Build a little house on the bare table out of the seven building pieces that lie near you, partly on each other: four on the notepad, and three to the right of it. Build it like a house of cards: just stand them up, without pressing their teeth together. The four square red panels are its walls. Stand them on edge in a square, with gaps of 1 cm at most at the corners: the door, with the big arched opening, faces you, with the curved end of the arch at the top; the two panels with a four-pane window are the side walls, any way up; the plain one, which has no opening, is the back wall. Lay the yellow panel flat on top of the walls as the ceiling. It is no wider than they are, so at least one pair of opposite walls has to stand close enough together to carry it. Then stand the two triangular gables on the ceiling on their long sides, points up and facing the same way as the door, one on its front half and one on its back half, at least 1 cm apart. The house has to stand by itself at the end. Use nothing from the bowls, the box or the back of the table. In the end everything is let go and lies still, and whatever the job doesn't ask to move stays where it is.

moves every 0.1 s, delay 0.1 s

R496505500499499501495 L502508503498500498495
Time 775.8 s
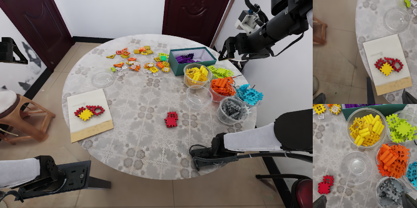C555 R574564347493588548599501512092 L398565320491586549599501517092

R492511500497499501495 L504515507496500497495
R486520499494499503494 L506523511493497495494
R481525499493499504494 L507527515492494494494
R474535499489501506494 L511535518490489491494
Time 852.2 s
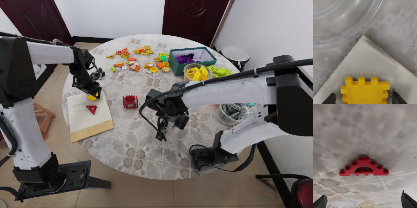C555 R528632316518594530415499553090 L423639351501600504589501455065

L500500500500500500494
L500500500500500500494
L500500500500500500494
L500500500500500500494
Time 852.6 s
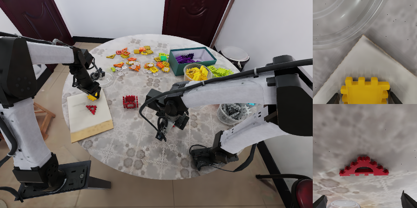C555 R528632316518594530415499553090 L423639351501600504589501455056

L500500500500500500494
L500500500500500500494
L500500500500500500494
L500500500500500500495
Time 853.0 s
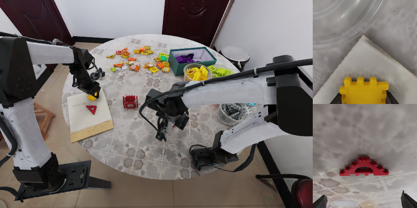C555 R528632316518594530415499553090 L423639351501600504589501455051

L500500500500500500495
L500500500500500500507
hold
L500491502503500500500
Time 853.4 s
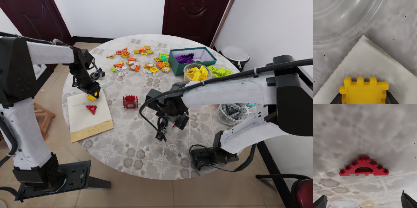C555 R528632316518594530415499553090 L423639351501600504589501455051

L500482505506500500500
L500475506507500500500
L500468507509500499500
L503459510510502499500
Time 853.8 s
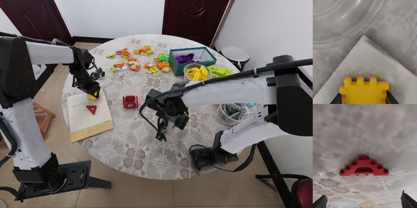C555 R528632316518594530415499553090 L423638351501600506589502455051

L506453511509503500500
L517452509507509500500
L526450509506514500500
L539454506505522502500
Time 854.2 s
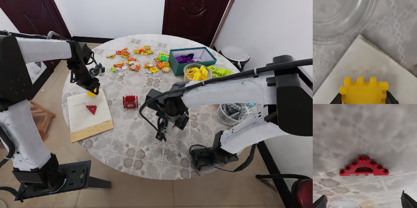C555 R528632316518594530415499553090 L426631351501600507588502452051

L546459504503528503500
L555459500503533503500
L559460498502536502500
L562466493501538502500
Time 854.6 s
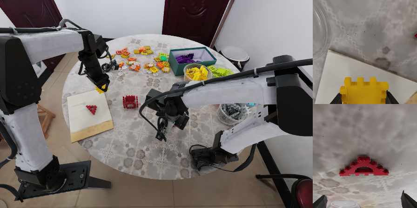C555 R528632316518594530415499553090 L442620349500600505571503429051

L563471490500540502500
L558479487500538502500
L553483488501535501500
L538499490500528501500
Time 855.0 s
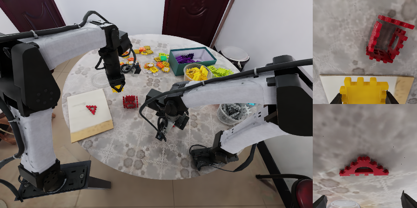C555 R528632316518594530415499553090 L462613344499600502537502407051

L527512492499522501500
L514515495499514500500
L507514496499508499500
L502507497498505499500
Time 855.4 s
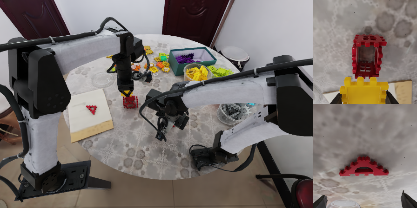C555 R528632316518594530415499553090 L471616341498600501518501402051

L500501498499503499500
L501498499500503499500
hold
L501498500
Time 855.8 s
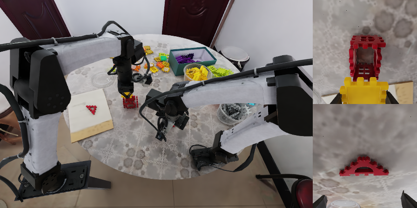C555 R528632316518594530415499553091 L471618340497600500517500401051

L501498500
L501498500
L501498500
L501498499
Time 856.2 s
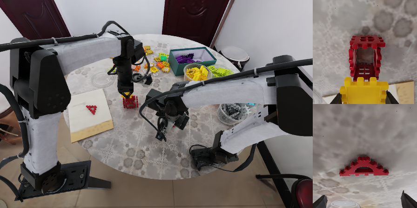C555 R528632316518594530415499553091 L471618340497600500515500401051

L501498500
L501498499
L501498500
L500498500
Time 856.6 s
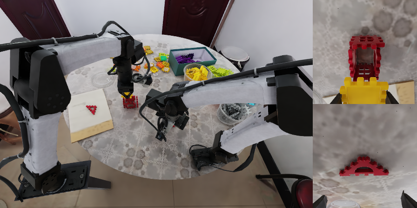C555 R528632316518594530415499553091 L471618340498600500514500401051

R500505500497501501500 L504501499500499498500
R502510500494502502500 L508505499500499497500
R502514500494501502500 L509511498499499497500
R503517498494500500500 L508515497
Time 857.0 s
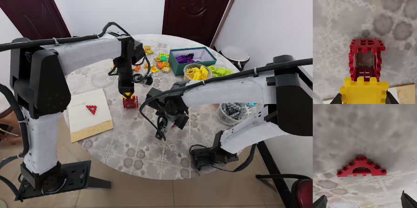C555 R527633317516594529416497554091 L472619341500600500514500401051

R504517496494499498500 L506516497
R504517496495499498500 L504515497
R504516496496499498500 L504514498
R505515497497499498500 L503514498
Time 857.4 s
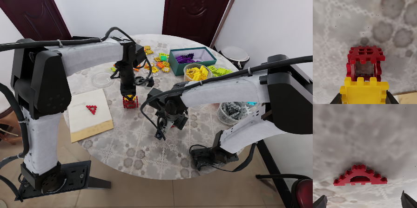C555 R527636317514595526416498554091 L474622341502600501513500401051

R505514497497500497500 L503515498498498500500
R505513497497500497500 L502516498498498501500
R504511497499499497500 L499512498499498501500
R503509496500498497500 L498506500500497502500
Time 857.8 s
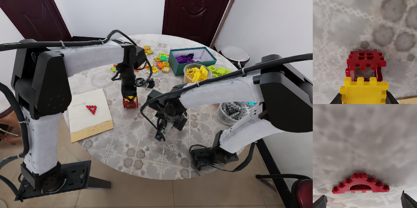C555 R527638317514596526416498554091 L475625341503600501513501401051

R503508497500498497500 L498504499500497502500
R503507497499498497500 L498502500500497502500
R503506497499499497500 L498502500
R504506497499499497500 L498502500
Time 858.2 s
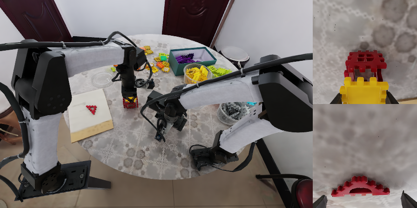C555 R527639317514596526415498553091 L475625341503600501513501401051

R504506497499499497500 L498502500
R504506497499499497500 L498502500
R503505498 L498502500
R502503499 L499502500
L499502500
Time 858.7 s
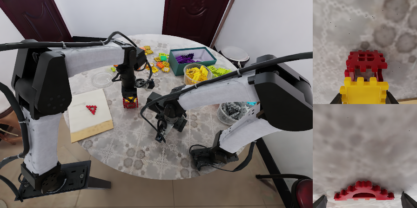C555 R528640316516596525415500553091 L475625341502600502515501401051

hold
hold
hold
hold
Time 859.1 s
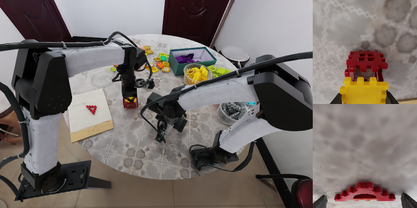C555 R528641316516595525415500553091 L475626341502600502516501401051

hold
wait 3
L499501502501502500500
L497504502
L496504501
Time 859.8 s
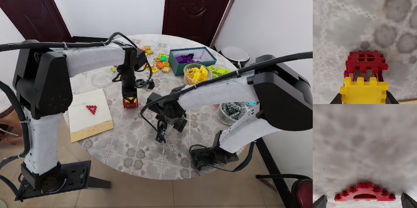C555 R528641316516595525415501553091 L475626341502600502516501401051

L496504500
L496503499
L496503499
L496503499
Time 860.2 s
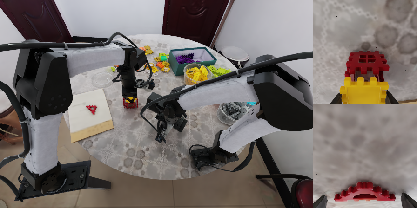C555 R528641316516595525415501553091 L475627341502600502515502401051

L497501499
hold
hold
L500498501
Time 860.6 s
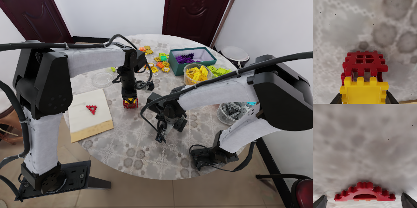C555 R528641316516595525415501553091 L474628340501600501514501401051

L500498501
L500498501
L500498501
L500498500
L500498500
L500498500
L500498500
L498497502501501501500
L496497503
L497497503
L497497502
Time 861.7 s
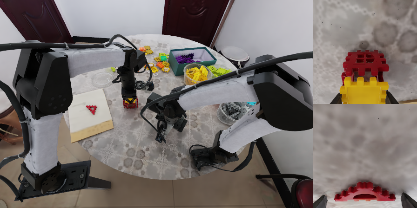C555 R528641316516595525415501553091 L474628340500600501513501401051

L498497502
L498497502
L498497502
L498497502
L498497502
L499497502
L500497502
